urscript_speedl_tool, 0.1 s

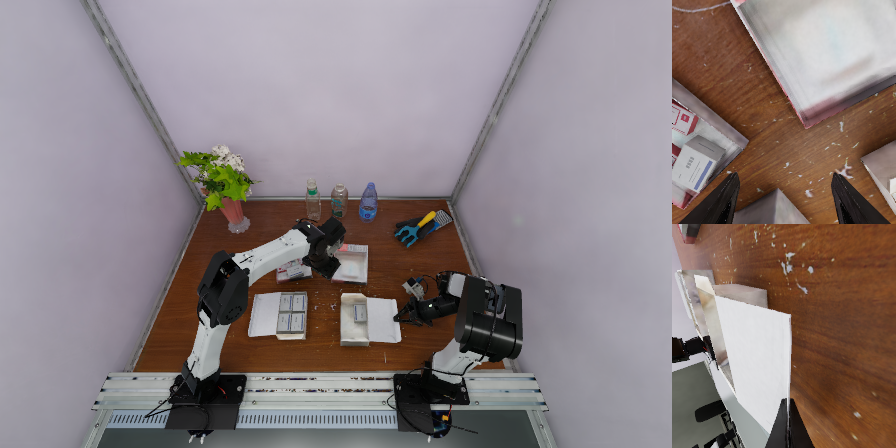R 194 838 307, -76 65 -1, 65 76 -1, 1. L -42 797 458, 10 98 17, 82 2 -57, 63. Camera 889, 0 77 64, 100 0 0

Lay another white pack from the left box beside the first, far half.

speedl(in_tool([0.000, 0.000, 0.000, 0.00, 0.00, 0.00]), a=5) # right
rq_move(255) # right
speedl(in_tool([0.022, -0.099, 0.010, 0.02, -0.06, -0.36]), a=5) # left
rq_move(75) # left
